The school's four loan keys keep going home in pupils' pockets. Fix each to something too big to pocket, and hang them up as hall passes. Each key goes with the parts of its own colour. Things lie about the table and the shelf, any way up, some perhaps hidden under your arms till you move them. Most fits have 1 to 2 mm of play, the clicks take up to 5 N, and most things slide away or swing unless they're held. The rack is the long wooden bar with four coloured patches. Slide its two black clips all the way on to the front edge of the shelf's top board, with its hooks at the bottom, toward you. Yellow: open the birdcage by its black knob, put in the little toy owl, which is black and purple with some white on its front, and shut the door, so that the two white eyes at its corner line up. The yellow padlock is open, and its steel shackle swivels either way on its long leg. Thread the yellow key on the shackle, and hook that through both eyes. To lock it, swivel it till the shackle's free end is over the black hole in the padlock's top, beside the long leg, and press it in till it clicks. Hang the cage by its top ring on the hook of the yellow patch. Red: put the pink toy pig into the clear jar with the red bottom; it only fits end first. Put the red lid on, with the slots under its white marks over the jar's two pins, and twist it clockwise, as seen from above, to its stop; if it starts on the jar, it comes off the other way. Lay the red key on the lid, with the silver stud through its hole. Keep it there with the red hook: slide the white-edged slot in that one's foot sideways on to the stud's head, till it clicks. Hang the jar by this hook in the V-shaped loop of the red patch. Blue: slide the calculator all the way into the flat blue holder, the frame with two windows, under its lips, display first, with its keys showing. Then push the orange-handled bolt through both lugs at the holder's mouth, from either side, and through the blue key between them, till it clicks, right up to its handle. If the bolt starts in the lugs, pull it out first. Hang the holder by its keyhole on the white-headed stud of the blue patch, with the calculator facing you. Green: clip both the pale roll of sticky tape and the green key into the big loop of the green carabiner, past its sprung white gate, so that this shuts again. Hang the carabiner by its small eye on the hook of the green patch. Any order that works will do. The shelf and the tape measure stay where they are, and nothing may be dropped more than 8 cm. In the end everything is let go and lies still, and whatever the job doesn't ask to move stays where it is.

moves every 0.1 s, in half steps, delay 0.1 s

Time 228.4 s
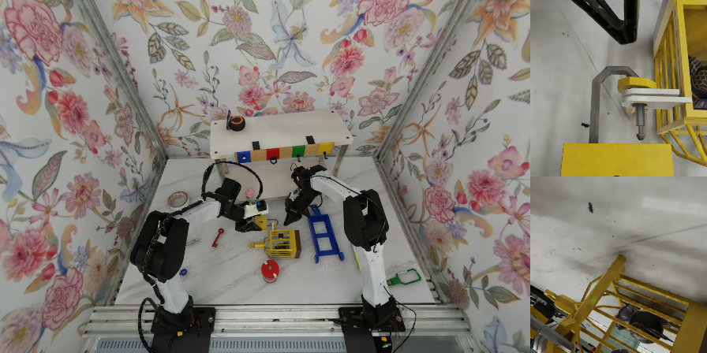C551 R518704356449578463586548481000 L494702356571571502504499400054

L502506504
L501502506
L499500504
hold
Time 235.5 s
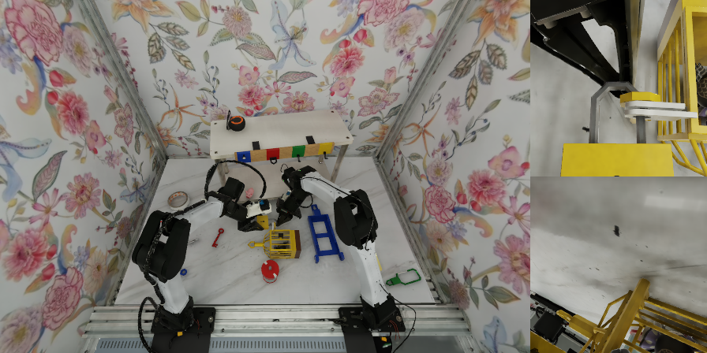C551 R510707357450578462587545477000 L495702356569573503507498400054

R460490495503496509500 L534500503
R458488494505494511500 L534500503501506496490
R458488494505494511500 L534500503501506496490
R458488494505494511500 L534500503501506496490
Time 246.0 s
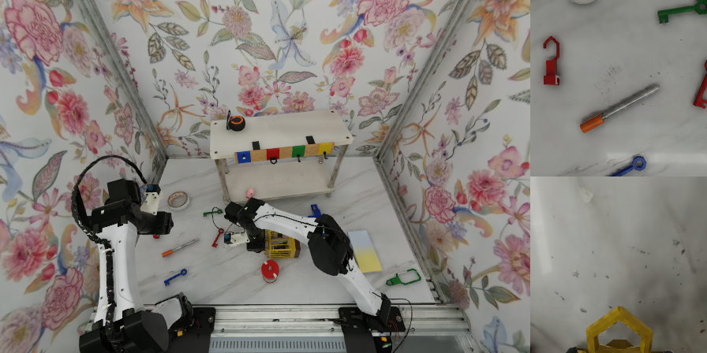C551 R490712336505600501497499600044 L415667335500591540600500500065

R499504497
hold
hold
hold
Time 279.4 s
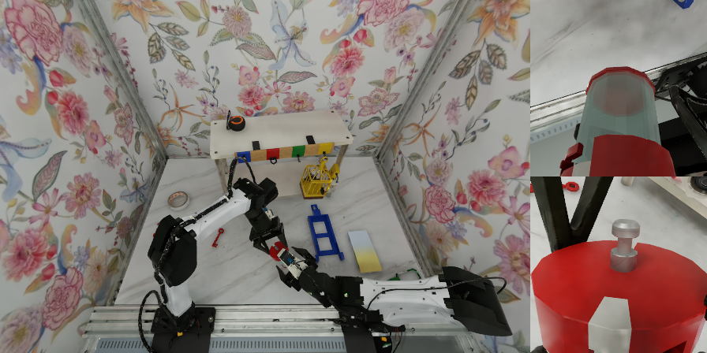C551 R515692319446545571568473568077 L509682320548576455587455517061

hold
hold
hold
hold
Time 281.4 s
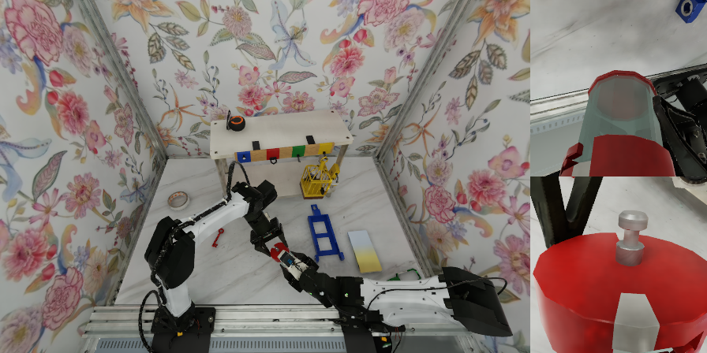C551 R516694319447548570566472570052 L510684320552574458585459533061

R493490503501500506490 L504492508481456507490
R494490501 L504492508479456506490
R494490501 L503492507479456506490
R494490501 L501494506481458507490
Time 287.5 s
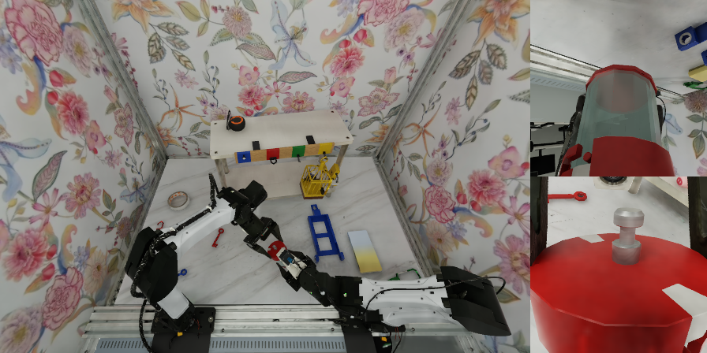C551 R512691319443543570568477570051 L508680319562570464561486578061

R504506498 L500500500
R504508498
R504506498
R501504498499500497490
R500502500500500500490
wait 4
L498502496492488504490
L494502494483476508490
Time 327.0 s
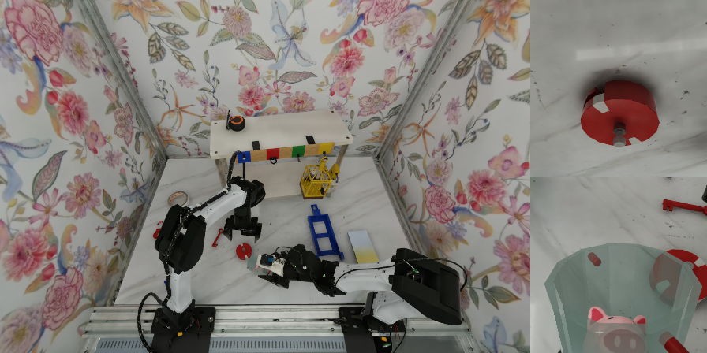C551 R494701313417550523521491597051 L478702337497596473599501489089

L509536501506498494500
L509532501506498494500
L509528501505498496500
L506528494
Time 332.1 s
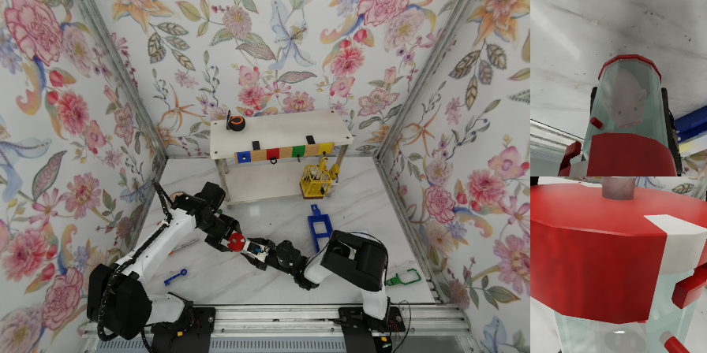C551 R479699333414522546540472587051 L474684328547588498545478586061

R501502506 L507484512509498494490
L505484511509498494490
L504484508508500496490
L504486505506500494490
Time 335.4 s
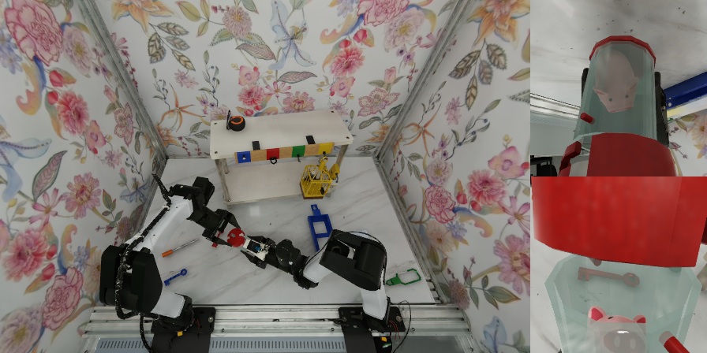C551 R479699334415521548541472587051 L474682331563576487544478587061

L504518505504498505490
L504518501503498507490
L504518498502496508490
L502518494502494511490
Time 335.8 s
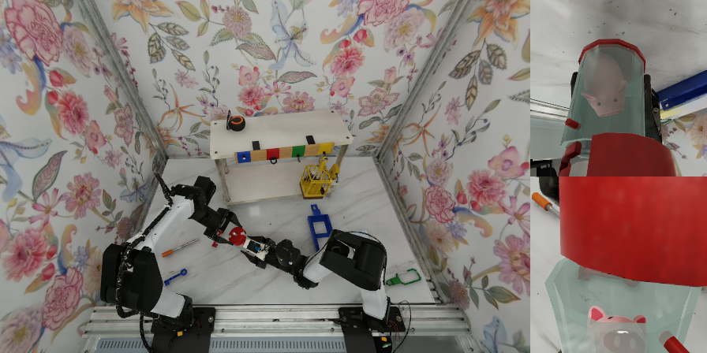C551 R479699334415521548541472587051 L475683333563576488544477586061

L496520495504492515490
L494520498508490517490
L495516497514490519490
L497514493519490522490
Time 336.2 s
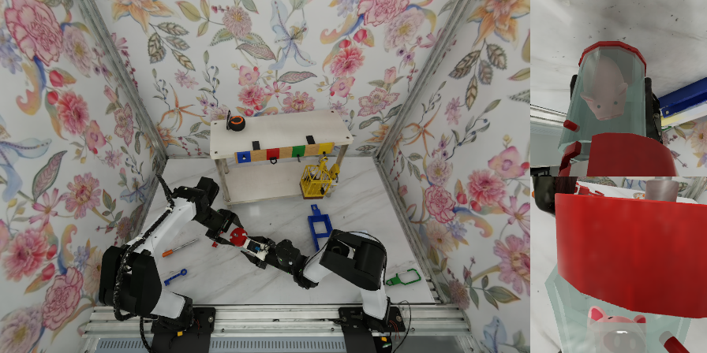C551 R479700334415522547541472587051 L476684332560579490544477587061

R500496500 L497512493517490518490
R500494500 L497514493517490518490
R500496500 L498516496517488521490
R500496500 L494516501515490517490
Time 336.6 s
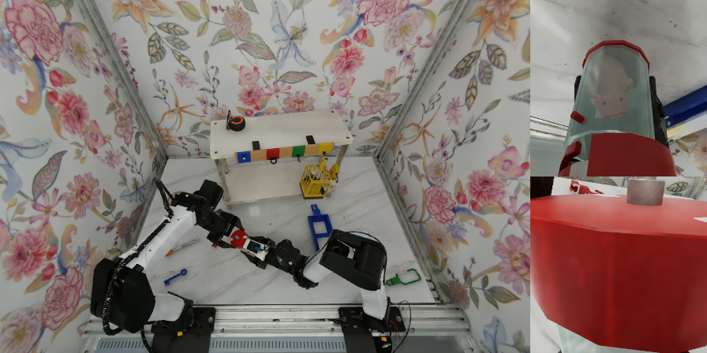C551 R479700334415522547541471587051 L477684330555584497544474586061

R500496500 L494512506511490512490
R500496500 L489512509506492509490
L490514508506492506490
L490514508506494506490
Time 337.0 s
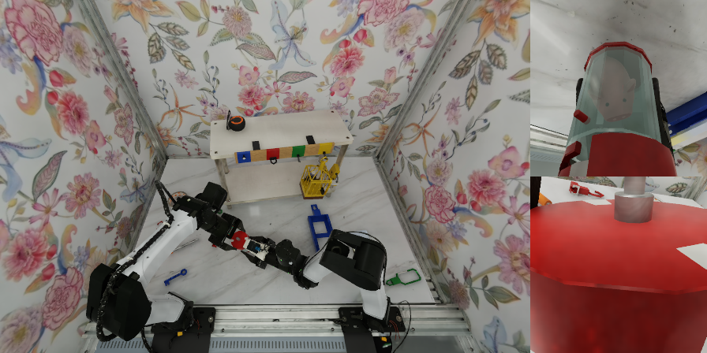C551 R479700334415522548541471587051 L477684329551586500544473585061

L491514506506494506490
L492510504506496506490
R498494499 L492508504504496505490
R498494499 L495504504
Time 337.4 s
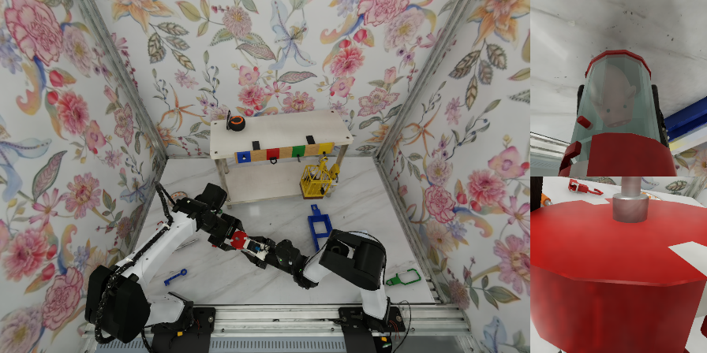C551 R479700334415522548541471586051 L477685330550587503543472586061

R498494499 L497504501
hold
hold
hold
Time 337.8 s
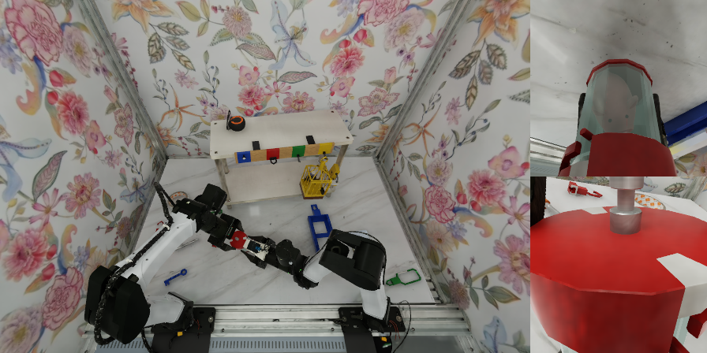C551 R479700334415521548542471586051 L476686331549587504542472586061

L503502502
L504508505
L506508506
L506514506
L506518506
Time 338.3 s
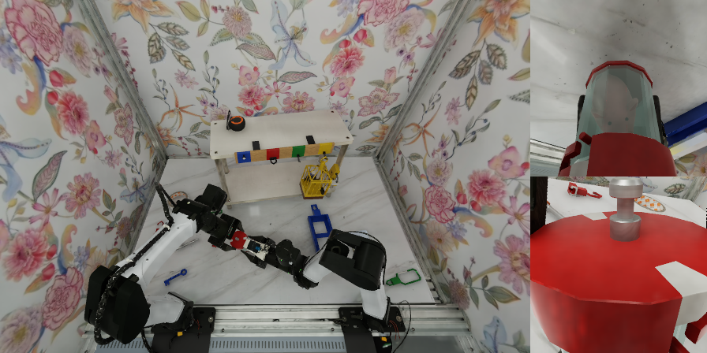C551 R479700334415521548542471586051 L476686331549587505542472586061

L506518506
L505518503
L505520503497502501490
L505518503
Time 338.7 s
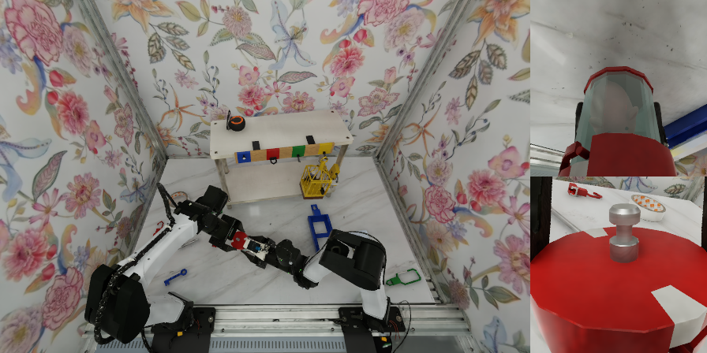C551 R479699334415521548542471586051 L477688331549587505542471586061

L503514502
L503510502
L503510502
L503510502
L503510502
L503508502
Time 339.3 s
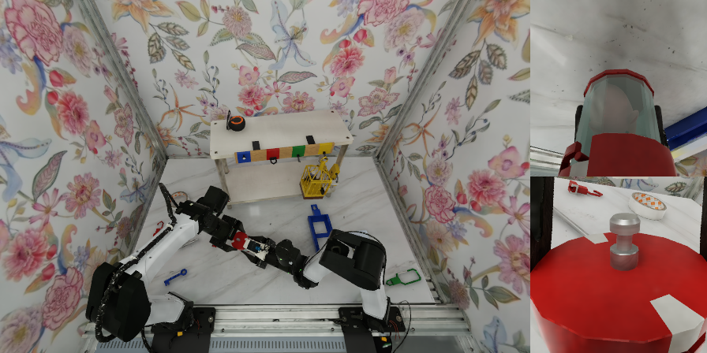C551 R479700335415522548541471586051 L477689331549587505542472586061

R500494500 L503506499
R498492499 L501504498
R498490499
R498490499
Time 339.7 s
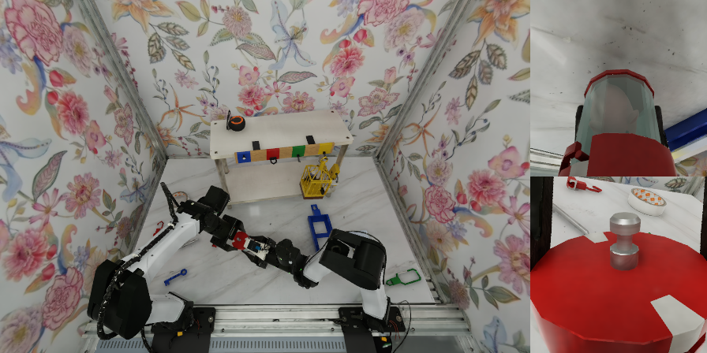C551 R479701335415523548541471586051 L477690332549587504543472586061

R498490499
R498490499
R497490501
R497490501
R497490501
R497490501
R497490501
R497490501 L498506496501510498490
R497490501 L497510493504520498490
R497490501 L497510493504532501490
R497490501 L497508493507536504490
R494486501 L496506495507540507490
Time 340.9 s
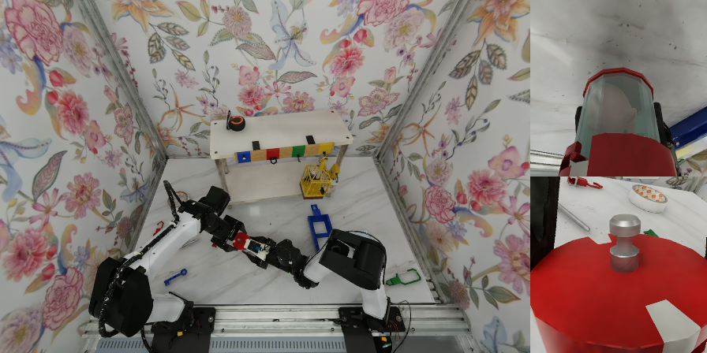C551 R480702335416525548541471587051 L478691331550587502550470581061

R493482503503500507490 L495498497512542508490
R493480503503500507490 L495496497513544509490
R492480502504500508490 L495496497512544511490
R492480502504500508490 L497496498512542511490
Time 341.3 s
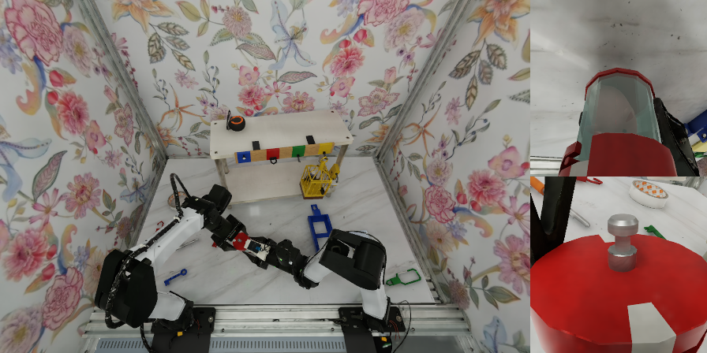C551 R480703335416525548541471587051 L478692331548588497565467568061

R493482500503500507490 L497496498511540509490
R493482500503500507490 L497496498511540509490
R493482500504500505490 L498496499511538509490
R493482500504500505490 L500496500509538508490
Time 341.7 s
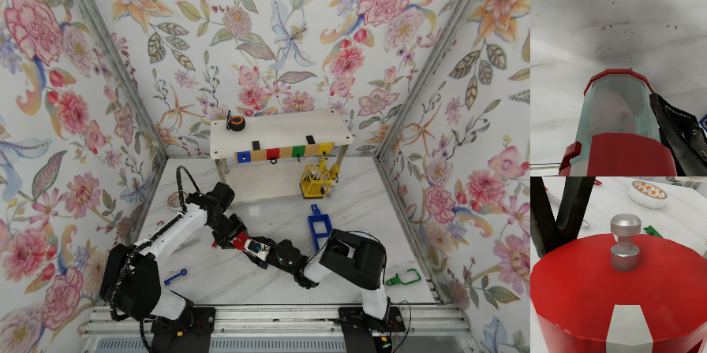C551 R480702335416525549542472586051 L478692332544590493578466553061

R493482500504498505490 L501496498509538508490
R493482500504498505490 L501496498507528507490
R493484500504498505490 L499496497505518503490
R492484497504496505490 L499496497505516503490
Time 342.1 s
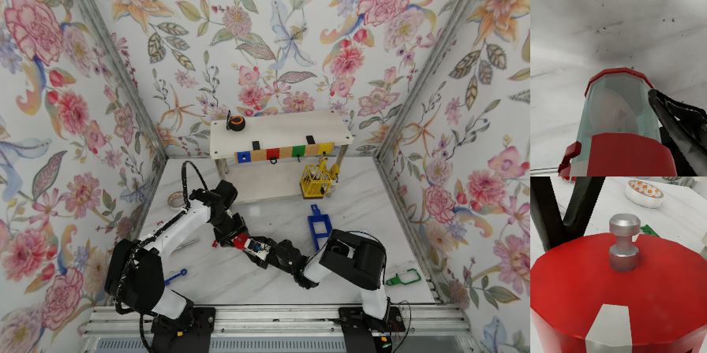C551 R480702335417525550543472586051 L478692332540591491584467542061

R492484497504496505490 L501498496503516502490
R492484497504496505490 L501498496503516502490
R493486496504496505490 L501498496503516502490
R493486496504496505490 L501498496503516502490
R492486497504496505490 L501498496503516502490
R522492496497488505490 L499492494502510501490
R551500495491482506490 L497486493502506501490
R550500493491482506490 L492486480496508502516
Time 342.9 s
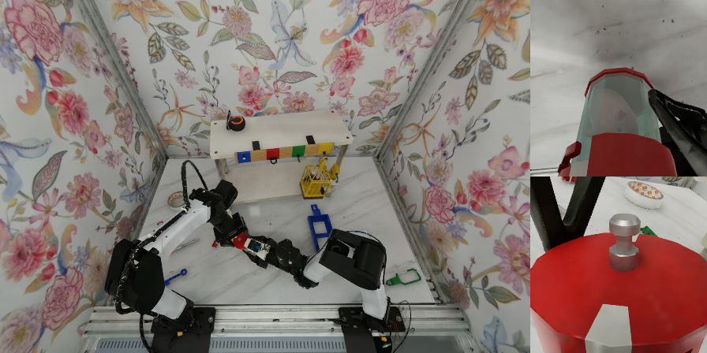C551 R481702336416524549542472586051 L478691332540591491584467543061

R541502489491486506490 L482490466493514507516
R530508491492494502490 L461474469496518514514
R536544500485506490490 L453450481497512512500
R543568512482516481490 L443428503508516513500
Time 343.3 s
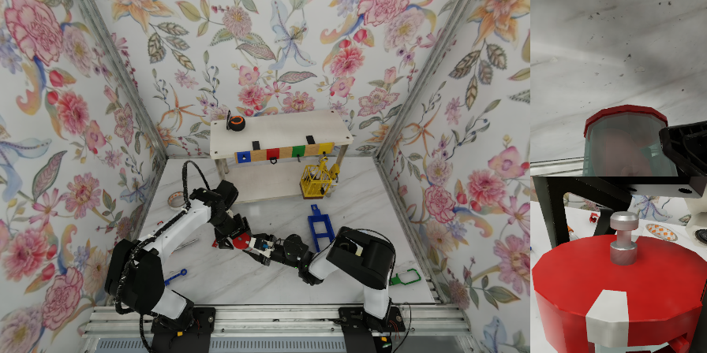C551 R480692332407512535531472591051 L478690330541590488586466538076

R547580519479520477490 L434418523518518512500
R548592522477522473490 L423428540533530519500
R543592522477520473490 L424438546543542522500
R527574513482514476490 L425456566557554526500
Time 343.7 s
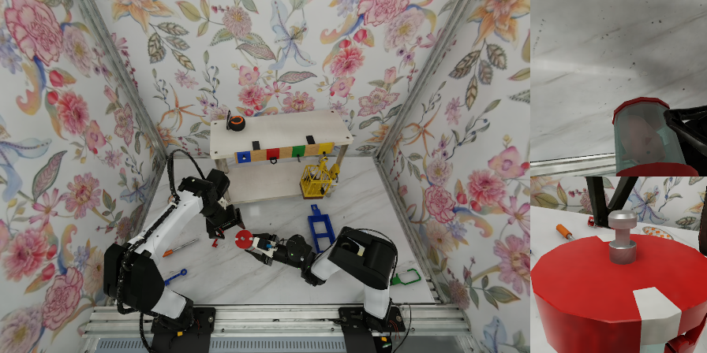C551 R484692333408512538534474590051 L471680336535593494591467526076

R510562499487506480490 L421466589569560529500
R504552493489500483490 L419502583566558531500
R503542492492498487490 L419532571560554533500
R501530491494496491490 L430556540545546530461
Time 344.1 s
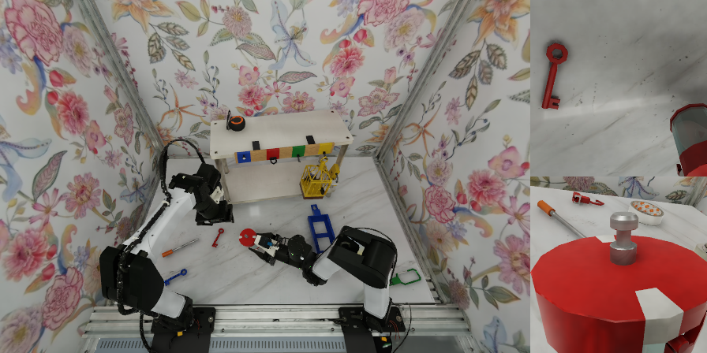C551 R486698335412519543538476589051 L459682345522597509597478494076

R500516493496496495490 L443562527535538523461
R498504496 L457552524531530518480
R498498496 L464544522531524515500
R497496498 L468542515528522512500
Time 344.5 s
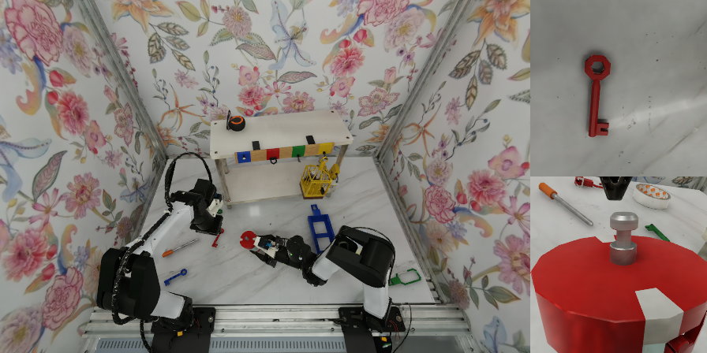C551 R487701335413524543537477590051 L451697343513598512596491474038

R497496498 L471542512527518510500
R497494498 L478518519524512507500
R497496498 L487492530522506503500
R497496498 L495472540522502500500
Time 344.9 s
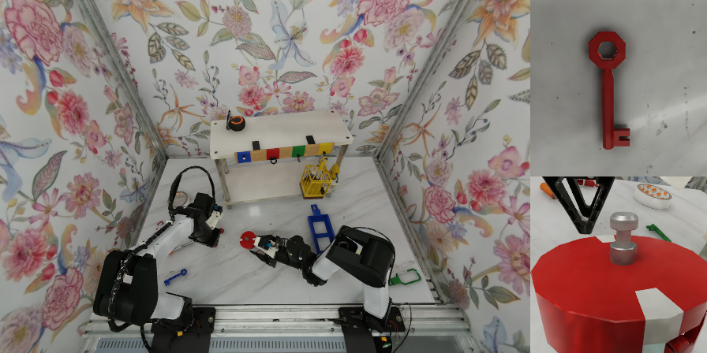C551 R487701335412524542537477590051 L447708339508599514594497465038

R498496499 L497470534520500499500
R497496501 L496470528517500499500
R497496501 L496472524516498498500
R499496502 L496474521513498499500
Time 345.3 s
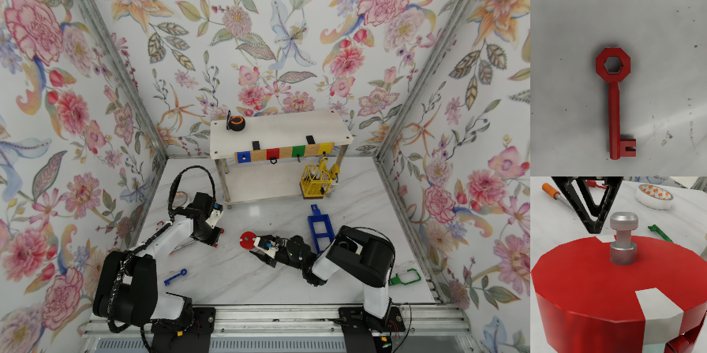C551 R487701335412524542536477590051 L447707342508598519593499464038

R499496502 L499482516508498498500
R499496502 L499488512
R499496502 L501490510
R499496502 L502492508
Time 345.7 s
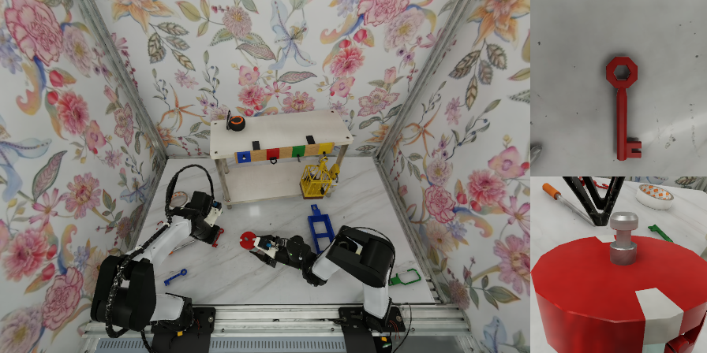C551 R486701335412524541536477590051 L446705343509597522594500465038

R499496502 L502496504
R499496502
R499496502
R499496502
R499496502
R499496502
R499496502
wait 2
R498496499
hold
L504518512503500499500
L508534527508500498500
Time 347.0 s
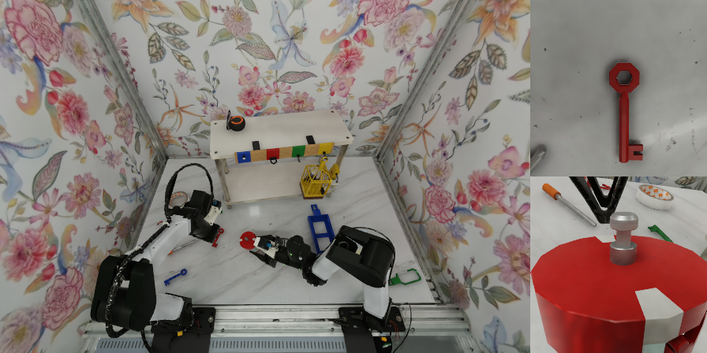C551 R486701335412524541536477590051 L446704344509597524594500465038

L508534524506500499500
L503552509
L502556497493500500500
L502560489492500502500
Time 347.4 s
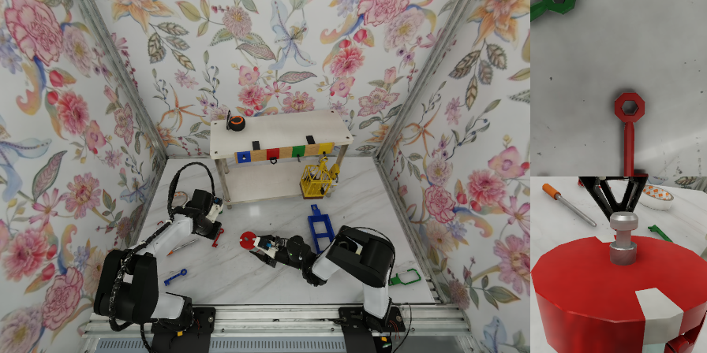C551 R486701335412524541536477590051 L447707349510595528594501465038

L502550489492500502500
L501544488493500500500
L501540488493500500500
L500542486493500500500
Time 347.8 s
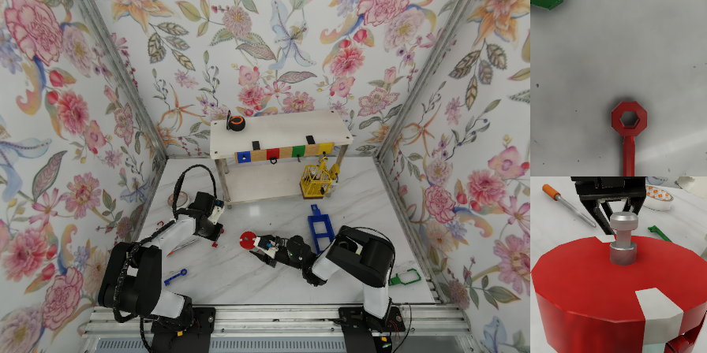C551 R486701335412523541536477590051 L448711350510596527593501464038

L499544483490500501500
L499544483490500501500
L499544483490500501500
L501540481490500501500
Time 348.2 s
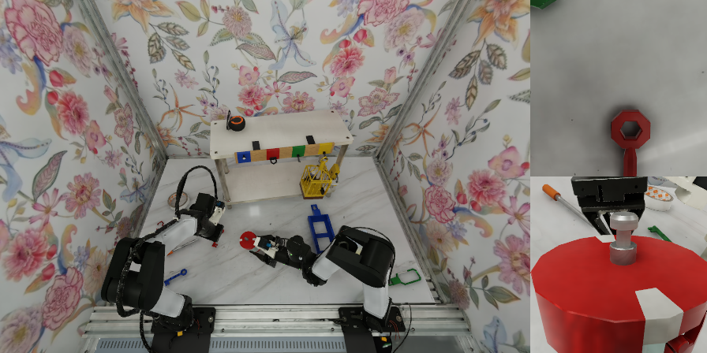C551 R486701335412523541536477590051 L448714350509596527593501464038

L499534480492500502500
L501528481492500502500
L500526478492500502500
L500526478492500502500
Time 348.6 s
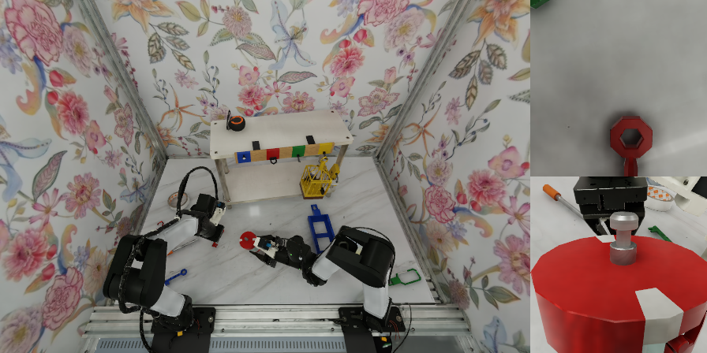C551 R486701335412523541536477590051 L448716350509596527593501464038

L498526477490500501500
L499522480492498502500
L499512487
L499504494
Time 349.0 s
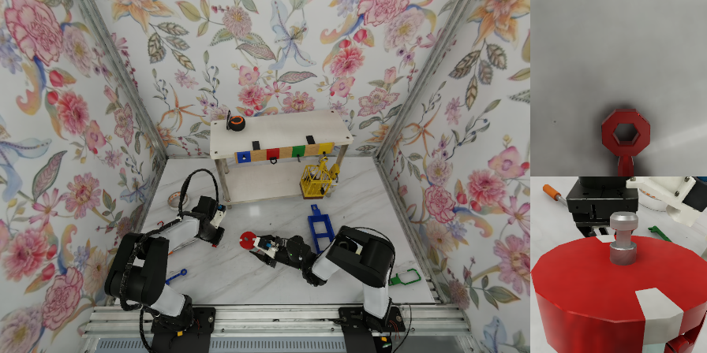C551 R486701335412523541536477590051 L448719348509597523593500464038

hold
hold
hold
L500500500500500500462
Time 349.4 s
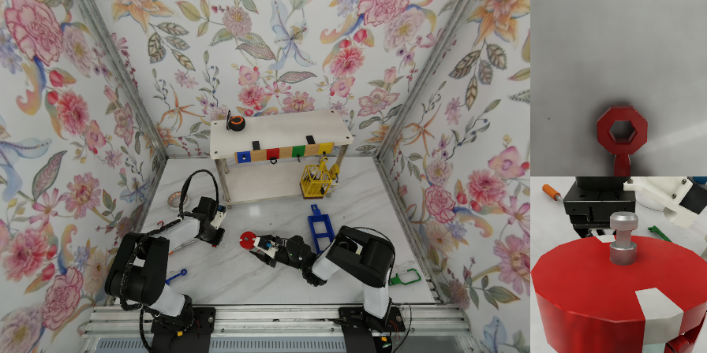C551 R486701335412523542537477590051 L448719348509597523594500465038

L500500500500500500462
L500500500500500500485
L500500500500500500493
L500500500500500500493
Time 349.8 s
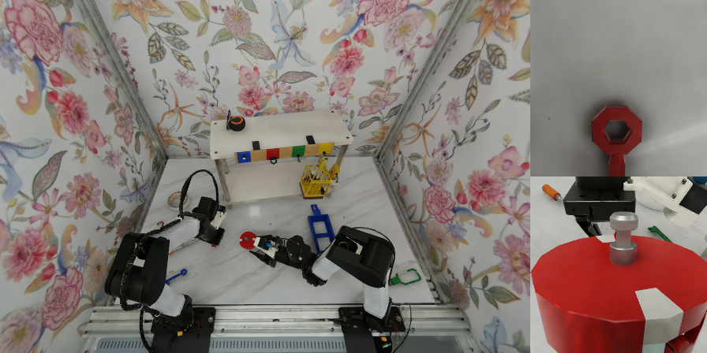C551 R486701335412523542537477590051 L448719348509597523594500465008

L500500500500500500493
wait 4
R496498499497486505490 L499482480490508501493
R492496497492470509490 L498462460482514502493
R487494494488456514490 L507430454483534501493
R488500492484448513490 L518400462489550498493
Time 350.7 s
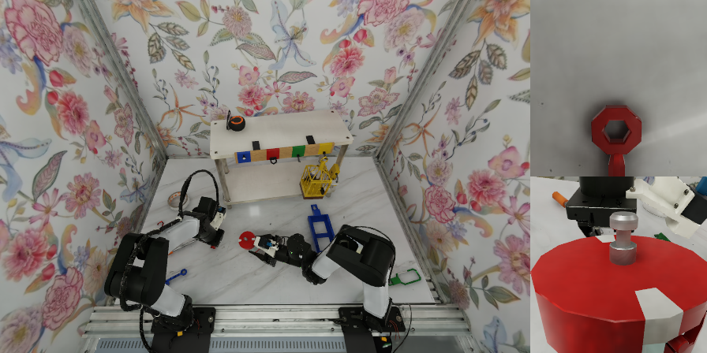C551 R486699335409521536531479592051 L448718344508598518593499462008

R487512480481442511490 L535374476499570494493
R489518469476438511490 L544364477503582492493
R492520476476442508490 L551368474503592492493
R497522486476448508490 L553372470503596492493
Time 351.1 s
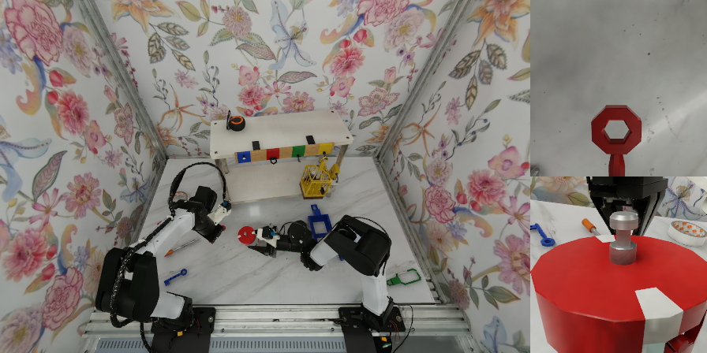C551 R484696337402513514512484598051 L452700344515598516578498437008

R497524493477454506490 L553386470503598492493
R498528496478456504490 L553396470503598492493
R502532489478466500490 L552420469502596494493
R507532483481476497490 L553438470502594494493
